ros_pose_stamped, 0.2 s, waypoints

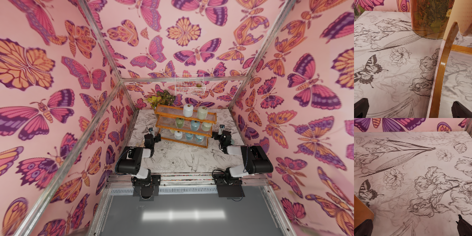R 374 -311 80, 89 -7 -44, -7 -100 2, 94. L 365 294 70, 90 6 -43, 5 -100 -3, 94. Camera -114 70 893, 63 0 -77, -1 -100 -1
right_pose: {position: {x: 0.3745, y: -0.3111, z: 0.0801}, orientation: {x: 0.848, y: -0.025, z: 0.528, w: 0.029}}
right_gripper: {position: 0.0944}
left_pose: {position: {x: 0.3651, y: 0.2944, z: 0.0703}, orientation: {x: -0.845, y: -0.014, z: -0.533, w: 0.026}}
left_gripper: {position: 0.0944}

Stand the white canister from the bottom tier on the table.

left_pose: {position: {x: 0.3514, y: 0.2589, z: 0.0730}, orientation: {x: -0.835, y: -0.009, z: -0.550, w: 0.012}}
